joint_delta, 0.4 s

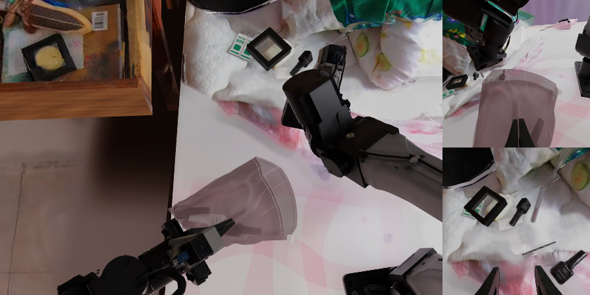R joints 29 87 46 -11 25 41, 358 -195 100, 70 -10 -71, -29 -94 -15, 39. L joints -67 75 11 55 0 8, 139 -13 150, 39 -91 -16, -92 -37 -14, 3. Camera 67 7 815, 29 -4 -96, -15 -99 0

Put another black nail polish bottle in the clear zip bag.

R505657664424684718501 L500500500500500500497
